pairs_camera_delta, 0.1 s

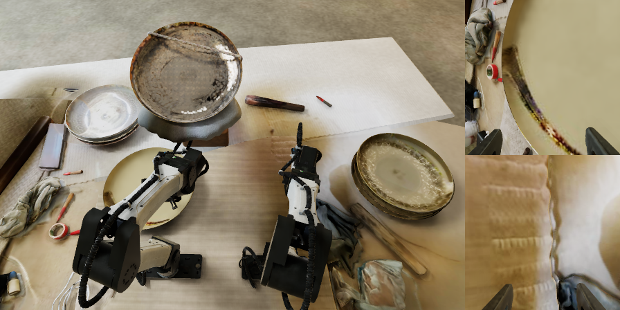R 234 100 881, 29 14 95, 95 -16 -27, 54. L -251 120 809, -69 24 69, 72 10 69, 70. Camera 858, -1 -54 -84

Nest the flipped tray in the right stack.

R: position x=-30 y=+6 z=-7 rotation rx=+0.9 ry=-1.4 rz=+6.9 grip=+1 | L: position x=-37 y=+0 z=-22 rotation rx=+0.8 ry=-6.8 rz=-1.6 grip=+1
